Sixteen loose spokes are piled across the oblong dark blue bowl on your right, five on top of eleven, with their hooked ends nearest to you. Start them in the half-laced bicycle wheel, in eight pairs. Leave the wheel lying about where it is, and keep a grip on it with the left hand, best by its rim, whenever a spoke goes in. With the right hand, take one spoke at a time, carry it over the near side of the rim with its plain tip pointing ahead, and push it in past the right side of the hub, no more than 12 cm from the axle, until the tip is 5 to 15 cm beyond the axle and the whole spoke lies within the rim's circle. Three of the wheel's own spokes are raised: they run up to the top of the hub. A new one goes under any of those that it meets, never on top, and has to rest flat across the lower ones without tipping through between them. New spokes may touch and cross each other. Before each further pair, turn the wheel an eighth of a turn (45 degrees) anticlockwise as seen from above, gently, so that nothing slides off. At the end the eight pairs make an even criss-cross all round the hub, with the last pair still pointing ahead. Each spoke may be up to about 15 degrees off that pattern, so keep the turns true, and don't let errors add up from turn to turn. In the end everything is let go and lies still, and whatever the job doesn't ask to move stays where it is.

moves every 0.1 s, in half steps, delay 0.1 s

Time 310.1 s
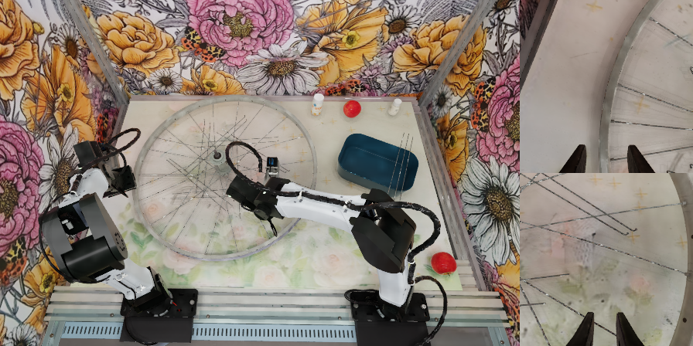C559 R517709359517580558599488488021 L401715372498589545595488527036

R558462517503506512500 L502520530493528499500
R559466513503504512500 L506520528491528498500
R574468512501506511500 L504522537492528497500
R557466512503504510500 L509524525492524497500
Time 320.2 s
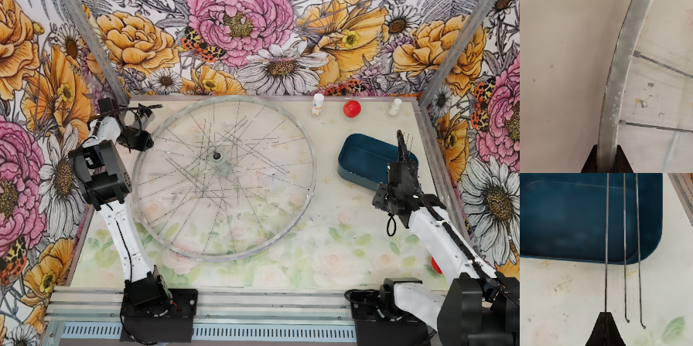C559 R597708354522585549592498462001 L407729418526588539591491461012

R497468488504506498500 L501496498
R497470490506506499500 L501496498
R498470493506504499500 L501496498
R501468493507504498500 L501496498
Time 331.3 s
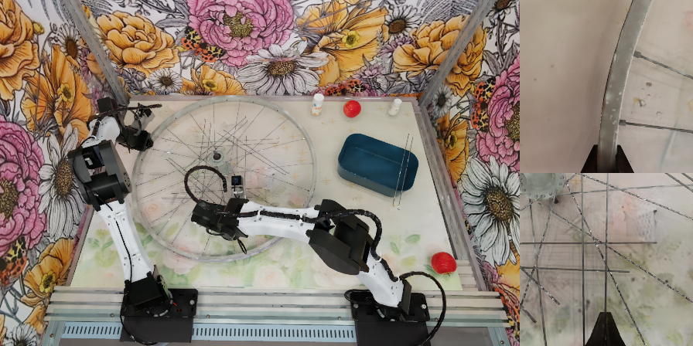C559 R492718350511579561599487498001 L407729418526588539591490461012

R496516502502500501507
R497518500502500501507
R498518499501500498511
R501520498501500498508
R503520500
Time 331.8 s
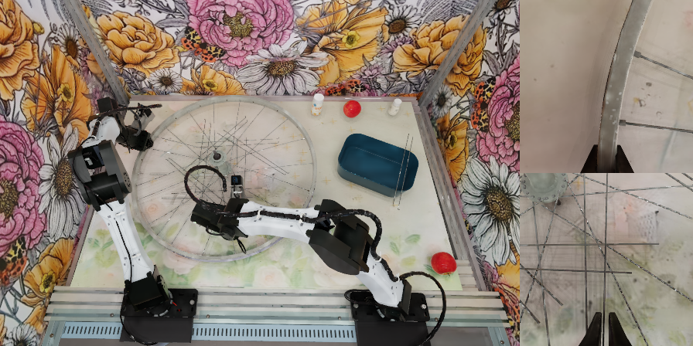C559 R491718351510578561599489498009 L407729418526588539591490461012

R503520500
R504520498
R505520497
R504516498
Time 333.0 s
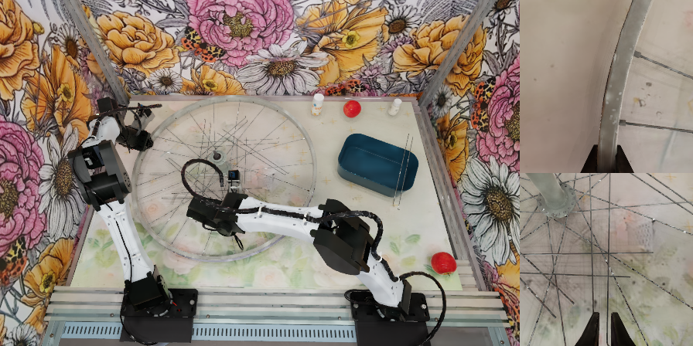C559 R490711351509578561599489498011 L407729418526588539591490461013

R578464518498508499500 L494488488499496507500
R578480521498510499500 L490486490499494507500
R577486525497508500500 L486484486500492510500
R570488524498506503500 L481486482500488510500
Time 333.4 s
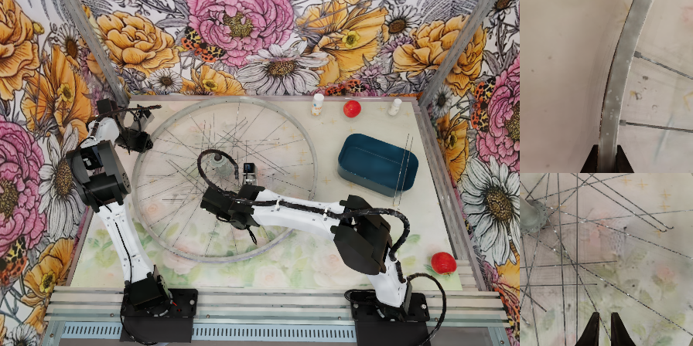C559 R501706353514578561599488493011 L407728416526588539592490462013

R572488521498506503500 L477486477499486512500
R575484524498506506505 L477490474499484512500
R574484525499506507506 L475492473500484510500
R575486524499506507500 L473494473501482508500
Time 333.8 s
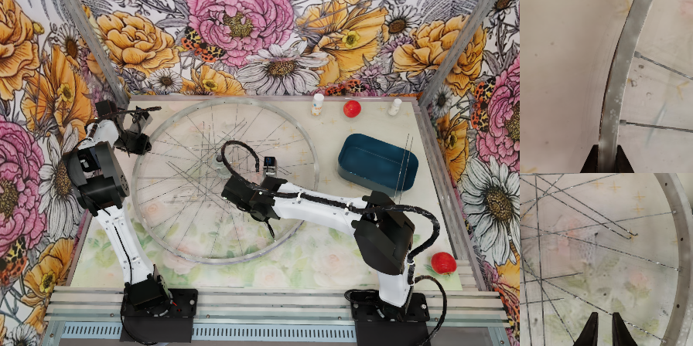C559 R515705357517579559599488488015 L407726411522589539594491467013

R552490518499502507500 L474494485501486508500
R550490514499502507500 L474494485501484508500
R556492513498502506500 L474494482503484510500
R573492514498504506500 L470494474504480508500
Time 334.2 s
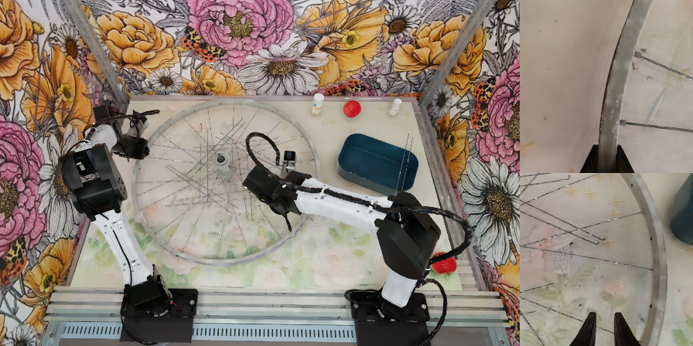C559 R526703359518579558598490484017 L406726406520590539596491472013

R559490513498504506500 L471494482504482508500
R558490510498502506500 L471496482504482508500
R558492510498502506500 L472496483504482508500
R575496508498502506500 L472494478504480508500
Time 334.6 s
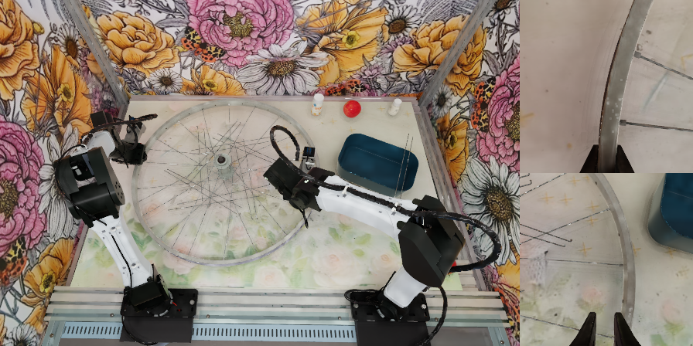C559 R538702361519580557597491479017 L405726401517590540597491479013

R558494510 L473492486503482510500
R556496506499500507500 L472494483503480510500
R556500506499500507500 L473494479505480509500
R574506502498502506500 L472496471504476508500
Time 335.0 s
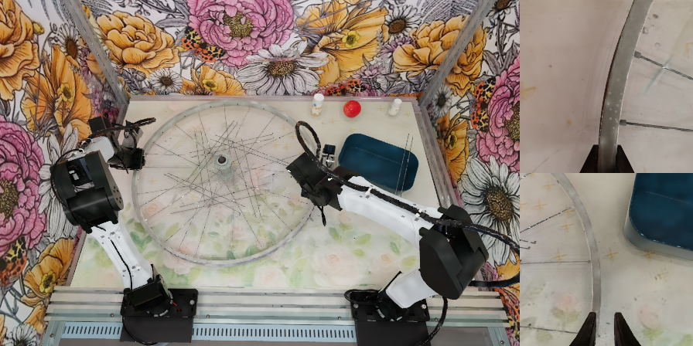C559 R551701362520581555597493475017 L404726396514590540599491486013

R556502503 L471494482505480509500
R553502504501500506500 L472494481505478509500
R555504505501500506500 L473494476505478509500
R572508503498502506500 L473492469507474511500
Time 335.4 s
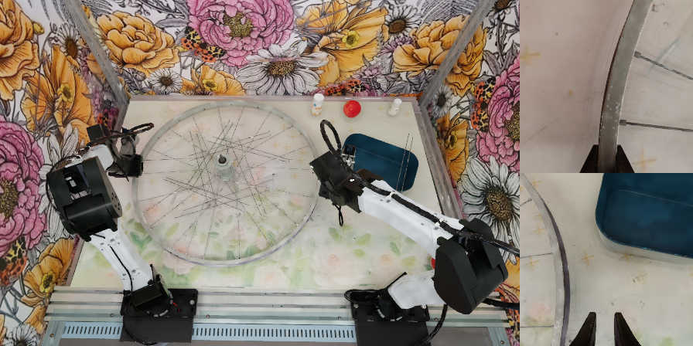C559 R563702362522581554596493471017 L404726389511591540599490495013

R556504503 L474492482507478511500
R553502504501498506500 L475492480507476511500
R554504502501498506500 L476494476507474511500
R566504501501500506500 L477492471507472511500
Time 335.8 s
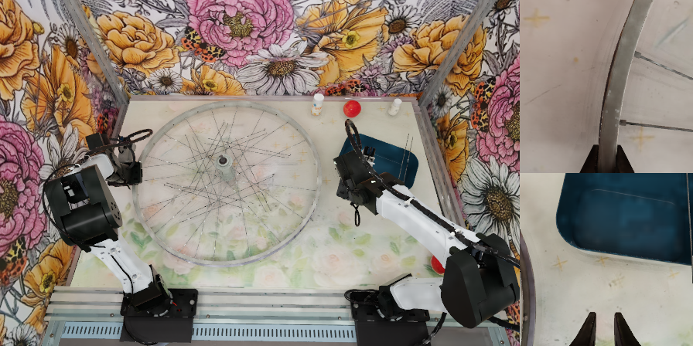C559 R575703361523582552594494467017 L404726381507591540599490505013

R571502500501498506500 L478492467507470511500
R570502502502496507500 L479494468507470511500
R557502502502494507500 L477494477509472512500
R554504502502494507500 L478494480509472512500
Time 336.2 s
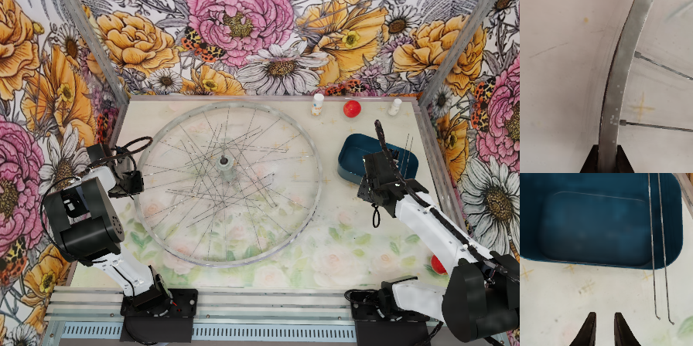C559 R590704359525583549592495461017 L405726372502592540598490517013

R549502506502492507500 L477494484509474512500
R546502506503494505500 L476492489510476513500
R525500510503492505500 L472492503509482515500
R514506511505490504500 L471494508512484514500
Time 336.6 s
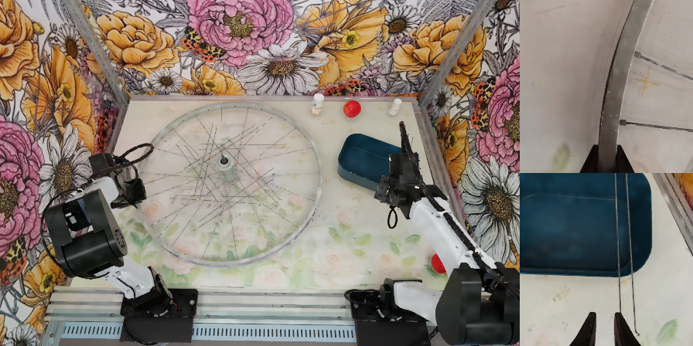C559 R600705357525584548591496458017 L407727365499592539596490526013

R511510511505490504500 L471494511513484516500
R514514511505494504500 L470494509513484516500
R509514512505494504500 L471496511513484516500
R503512515505494504500 L469496514514486514500
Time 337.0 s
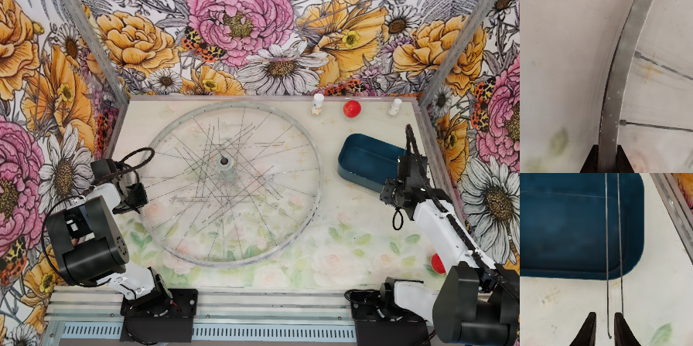C559 R604707357524585548591497459017 L408727361498592539594489531013

R500516516505494504500 L468496515514486514500
R499512514505494504500 L466494521513488516500
R499512514505494504500 L466494521513488516500
R497510513503494502500 L466496521516488515500
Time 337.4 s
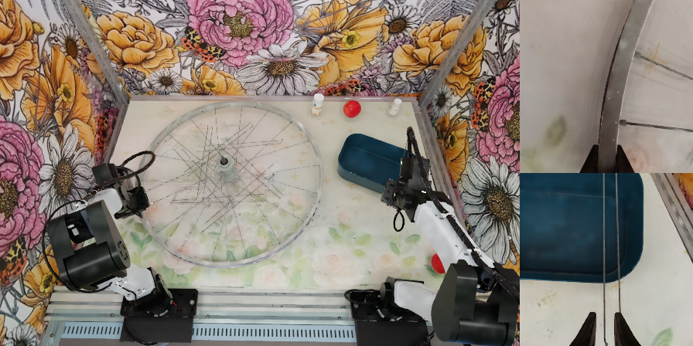C559 R605708357524584549592497460017 L409728359498592540593487534013

R497506513503496502500 L464494523516488515500
R496506512502496504500 L465492526516490515500
R496506512 L463490527515490517500
R496506512 L462488529515492517500
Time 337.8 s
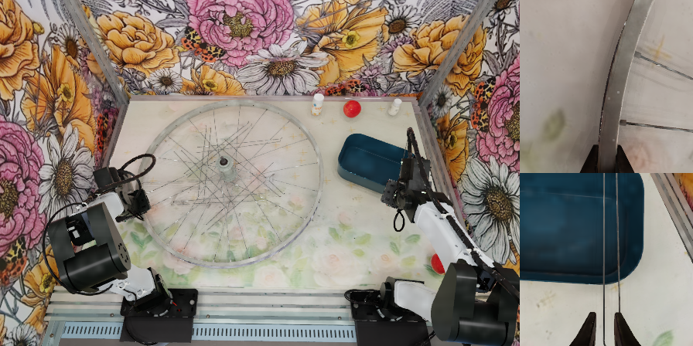C559 R605709357524584549592497460017 L410730357498591541592486536013

R496506512 L461488530515492517500
R495502509 L461488533514492518500
R497500508 L461486533512492517500
R498498506 L461486533512492517500
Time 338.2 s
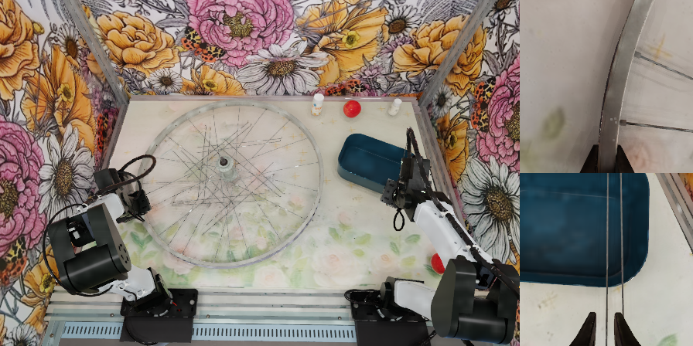C559 R604709358522584550592499462017 L410730357498591541592486536013

L461486533512492517500
L462486532512492517500
L462486532513492516500
L462486532513492516500
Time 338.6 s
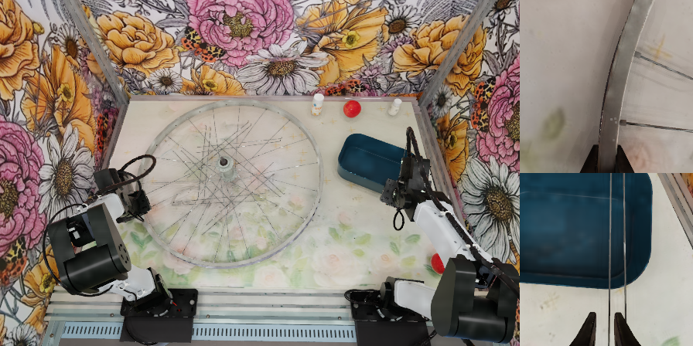C559 R604710359521584550593499462017 L410730357497591542592486536013

L467486530512494514500
L471486523510494513500
L476486517508494509500
L480490512505494507500
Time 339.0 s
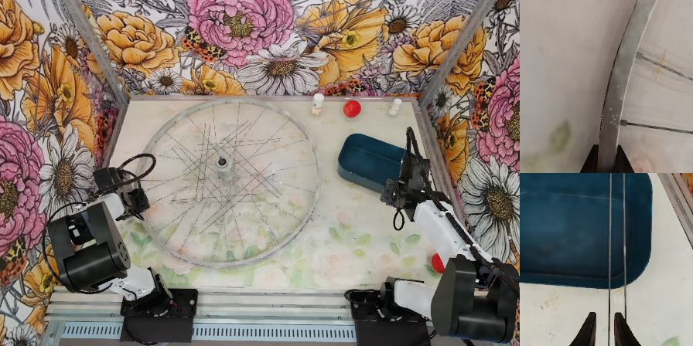C559 R604710359521584550593499462017 L407729360494589545593489536013

L487492507503494505500
L492496504
L496498499
hold
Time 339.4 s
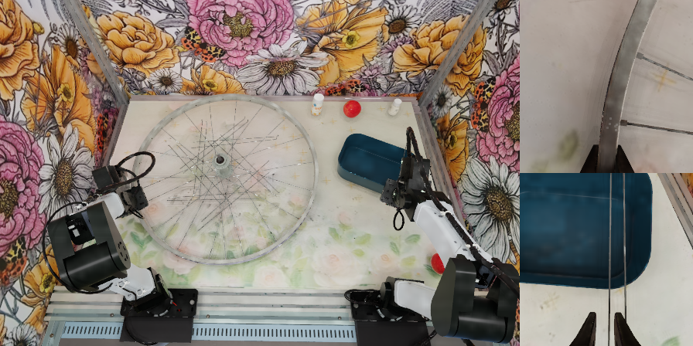C559 R604710359521584550593499462017 L405728361490588547592491537013

hold
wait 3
R503504500
R504508498
R504514498
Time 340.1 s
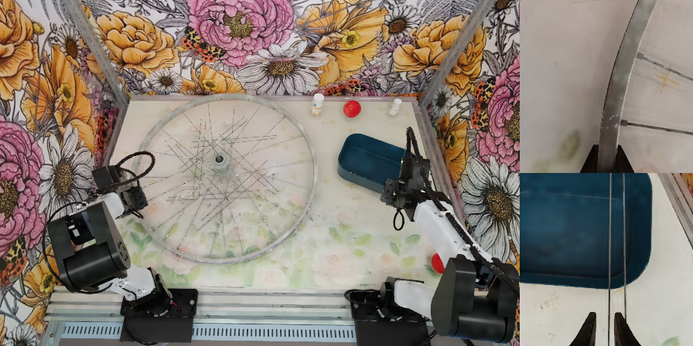C559 R604710359521584550592499462017 L405728361489588547592491538013

R501518498
R501522496
R501526493
R501526493
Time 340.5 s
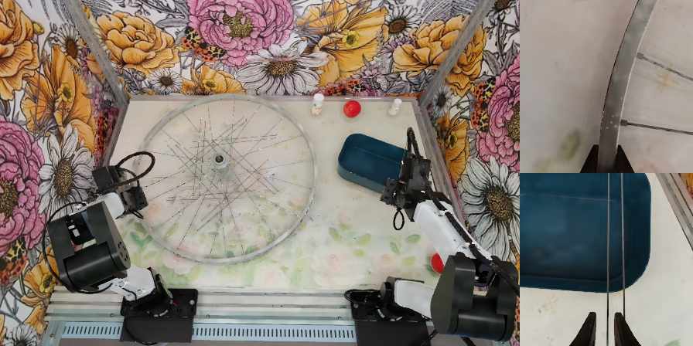C559 R605710359522584550592499461017 L405728361489588546592491539013

R499526494
R499524494
R501524493
R501520493
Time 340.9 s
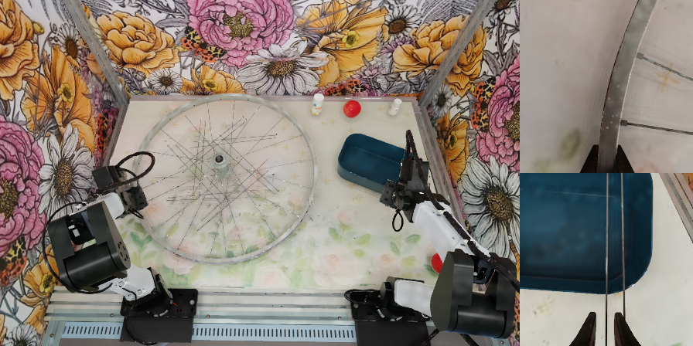C559 R605713359522584550592499461017 L405728361489588546592491539013

R498516493
R497514495
R495514493
R496514492500498500495
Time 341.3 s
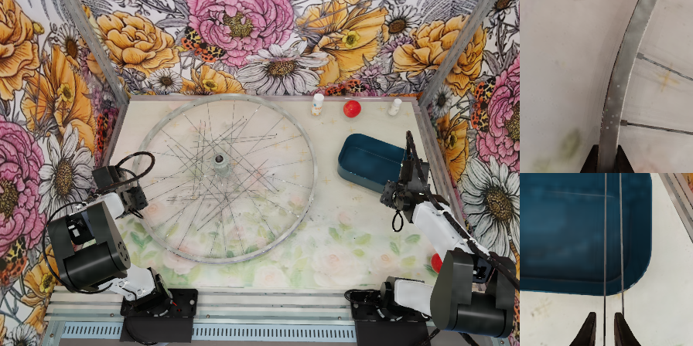C559 R606713359522583551592499461017 L405728361489588546592491539013

R496514492499498502495
R496512492497498500494
R497502498500498500495
R497500500500498500495
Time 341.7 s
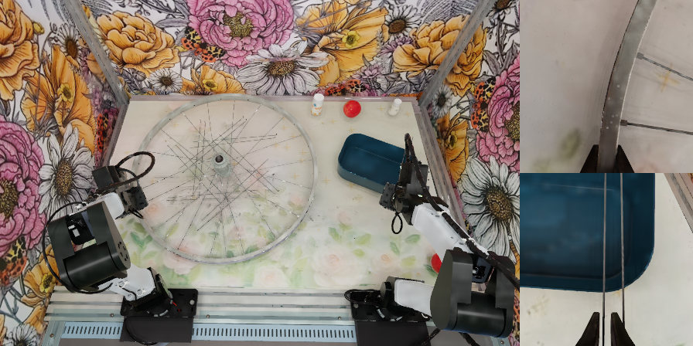C559 R605715358522584550592499461009 L405728361489588546592491539013

R497500500500500500495
hold
hold
hold
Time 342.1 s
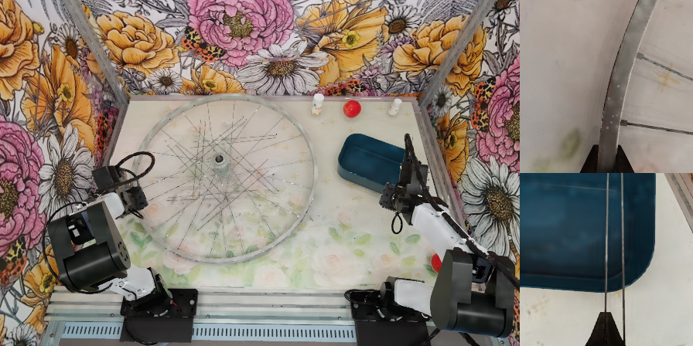C559 R605715358522584550592499462001 L405728361489588546592491539013

hold
R501488498
R501476498
R495456483
R488438470
R480422454
R474420439
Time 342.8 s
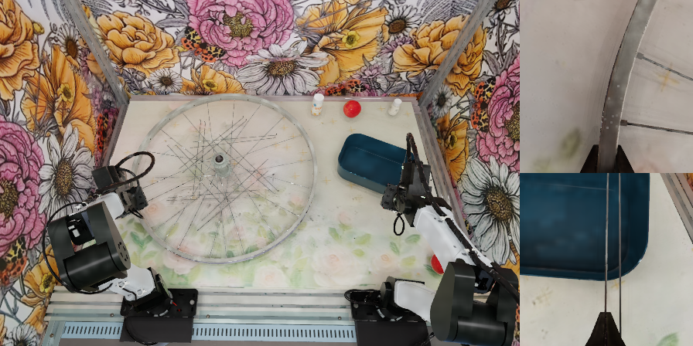C559 R604710355521584550593499462001 L405728361489588546592491539013

R482448448
R493474464496504499500
R502494481493506499500
R505494491496504499500
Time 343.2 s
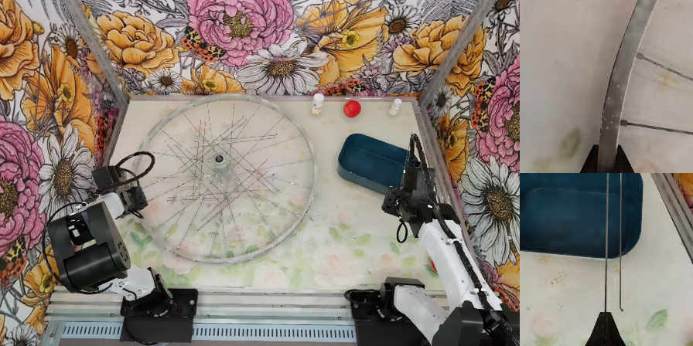C559 R601703349520583552593500463001 L405728361489588546592491539013

R505490497
R504488501
R503488502
R505488504
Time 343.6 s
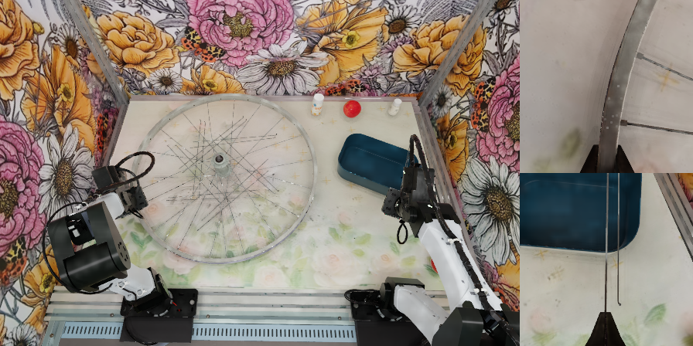C559 R601703348521584550593499463001 L405728361489588546592491539013

R503494502
hold
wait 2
R487500500
R474502497501496498500
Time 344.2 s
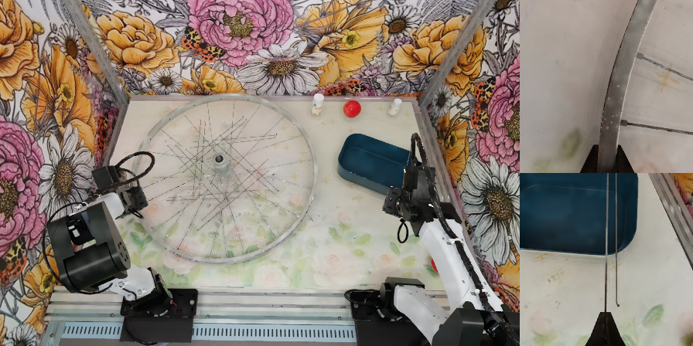C559 R601702349522584550592499462001 L405728361489588546592491539013

R447506494501492498500
R430510488501490498500
R422514479501492498500
R424520473501494498500
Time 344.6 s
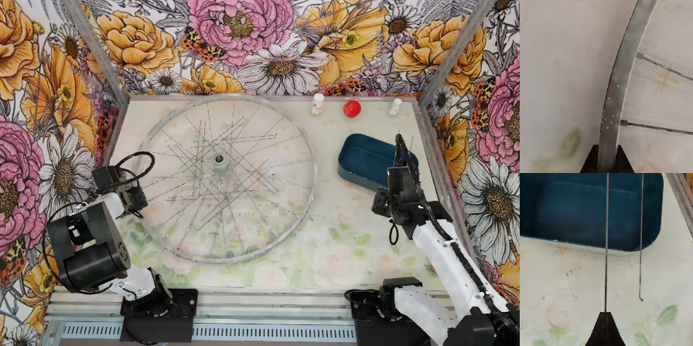C559 R591701349518582554595499469001 L405728361489588546592491539013

R431526468500496497500
R435530467499498494500
R438530466499500494500
R439532465499500494500
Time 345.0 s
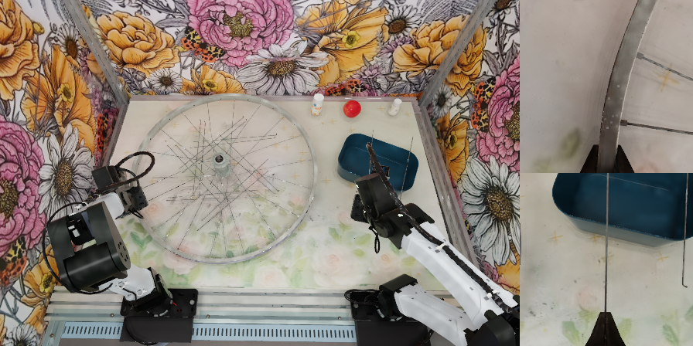C559 R576702346513581557598499479001 L405728361489588546592491539013

R440532463499500494500
R440528463501500493500
R465524473501504493500
R466518476502504494500
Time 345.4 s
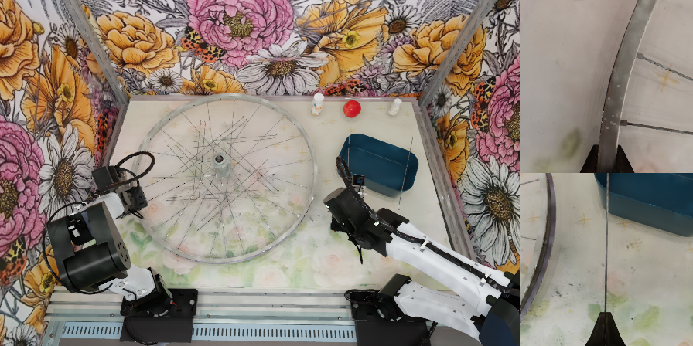C559 R563705341510581558599498486001 L405728361489588546592491539013

R457512477504502495500
R456508478504498495500
R450508476504498495500
R450508473507498495500
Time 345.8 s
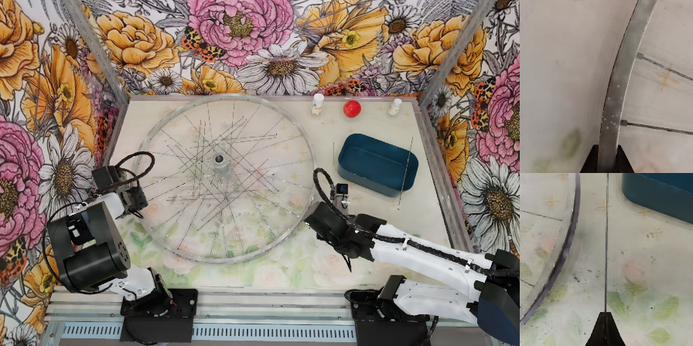C559 R554707337509581559599497489001 L405728361489588546592491539013

R450510473506498492500
R446512468505496494500
R446510468507498495500
R440510463507496495500
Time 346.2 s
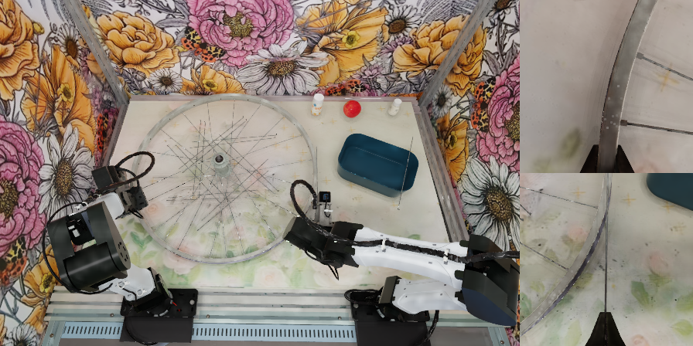C559 R542708332506579560600497495001 L405728361489588546592491539013

R464508474505500494500
R467508474506502492500
R463508469506502492500
R448512462506500489500
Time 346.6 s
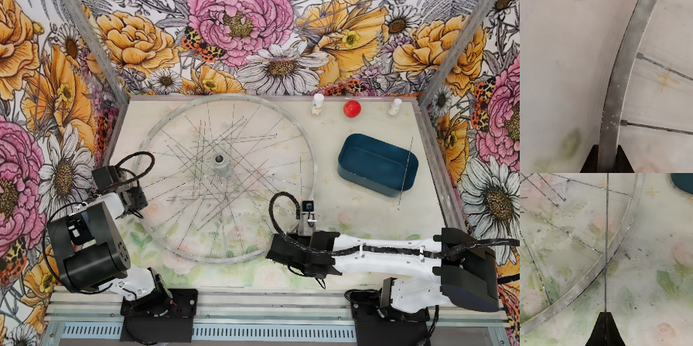C559 R532709327503579562600497498001 L405728361489588546592491539013

R463512469505500491500
R468512470505504491500
R469510465505506491500
R453512456505504491500
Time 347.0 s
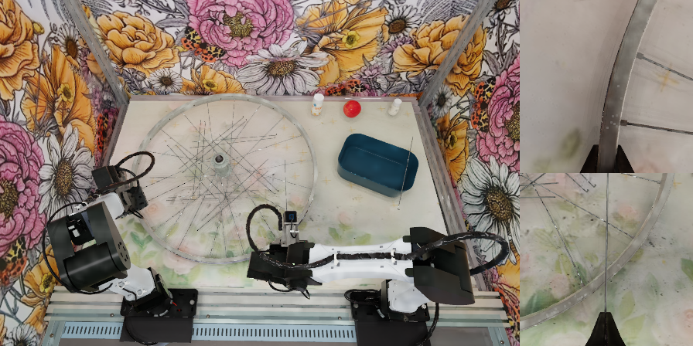C559 R521710321502578562600498500001 L405728361489588546592491539013

R451516452505504491500
R457516454504506488500
R467516458506506487500
R467516458506506487500
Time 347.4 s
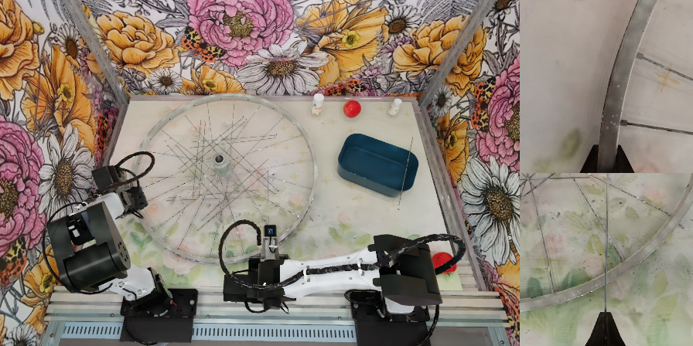C559 R508712312500579562600499500001 L405728361489588546592491539013

R469518458507504485500
R477518464507504485500
R490516484505504484500
R502512504506504482500
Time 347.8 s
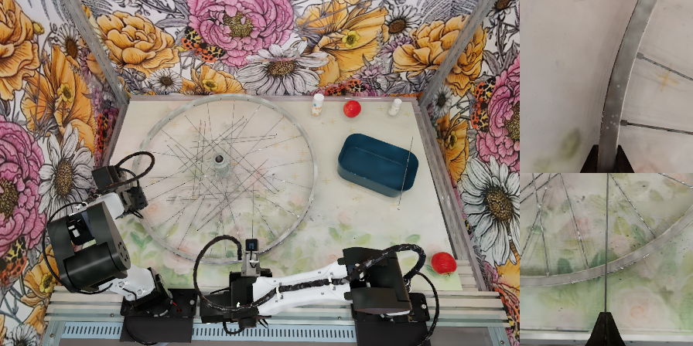C559 R497714304500579562600500499001 L405728361489588546592491539013

R513504538506502482500
R522500563506500482500
R528498591508500483500
R525494601507498485500
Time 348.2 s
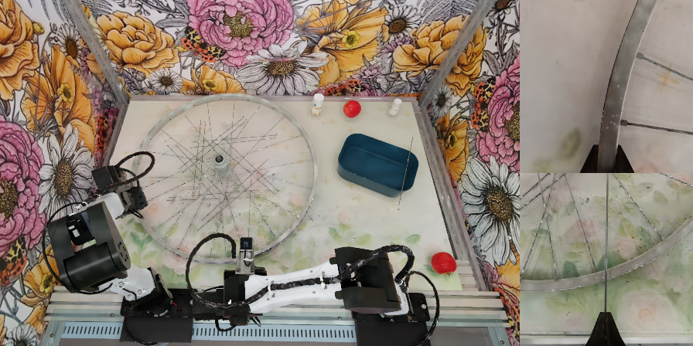C559 R495714308502579562600499497001 L405728361489588546592491539013

R523490600508496486500
R521490567507492488500
R521490567506492489500
R522494573506492489500
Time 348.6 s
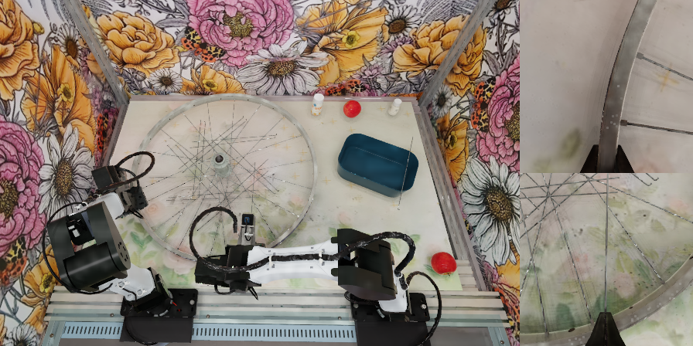C559 R496713322505578562600498495001 L405728361489588546592491539013

R520496587506492489500
R522498573505494491500
R520504569503494490500
R517508559502492491500
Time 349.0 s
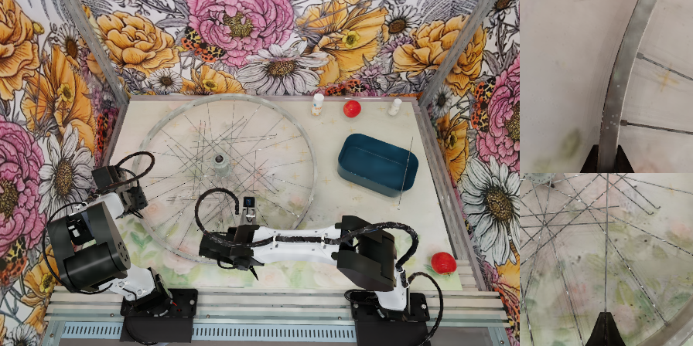C559 R497713334506577563600497495001 L405728361489588546592491539013

R515512558502492491500
R518518555500494490500
R517520544499494489500
R515530530496494489500
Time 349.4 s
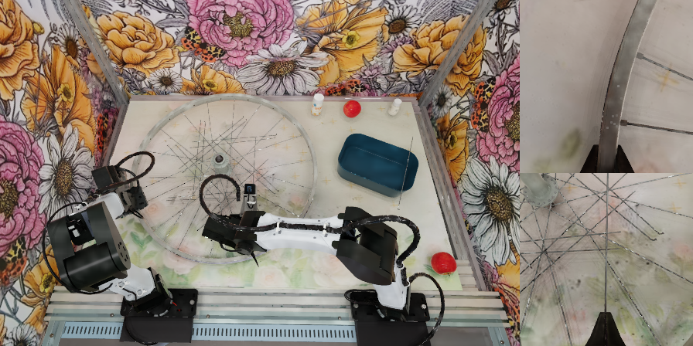C559 R498712343505576565600498496001 L405728361489588546592491539013

R512536520496494489500
R513540516496494489500
R516544512494496488500
R517548511494496488500
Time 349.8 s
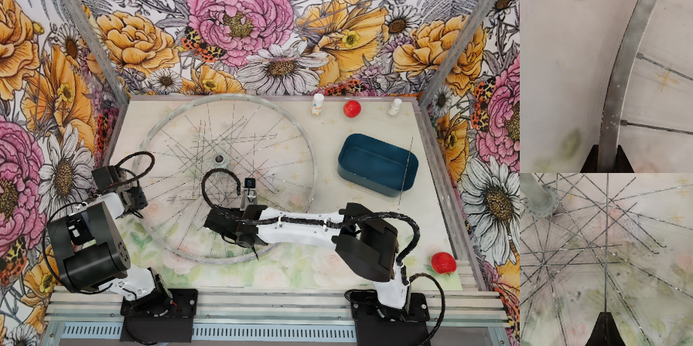C559 R497712347503575566600498497001 L405728361489588546592491539013

R520548510493496487500
R519548508493496487500
R521546506493498487500
R520544500493498487500
